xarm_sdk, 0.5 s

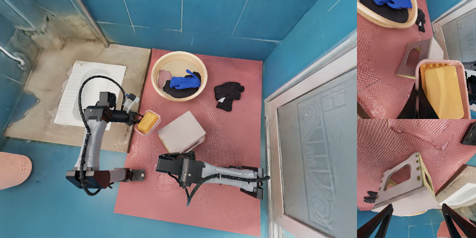R 105 -4 251, 29 11 -95, -8 99 9, 93. L 296 172 261, 8 -79 -61, -43 -58 69, 4. Camera 87 -14 975, 27 1 -96, -3 -100 -2
right.set_servo_cartesian([105.0, -4.4, 251.0, 174.4, 17.1, -176.9])
right.set_gripper_position(850)
left.set_servo_cartesian([296.1, 172.5, 261.1, 131.6, -22.4, -13.1])
left.set_gripper_position(36)

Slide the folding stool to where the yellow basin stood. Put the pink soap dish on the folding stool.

right.set_servo_cartesian([97.5, -71.1, 260.5, 171.1, 14.9, -186.7])
right.set_gripper_position(841)
left.set_servo_cartesian([290.4, 109.1, 261.9, 143.0, -26.0, -24.2])
left.set_gripper_position(0)
